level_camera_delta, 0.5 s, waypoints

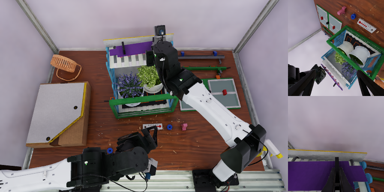R 40 527 471, -18 28 94, 98 0 18, 8. L 1 593 140, 47 56 68, -72 69 -8, 83. Camera 875, -1 91 42, 100 1 0

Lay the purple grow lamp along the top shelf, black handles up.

R502511504505508502492 L500500500500500500501
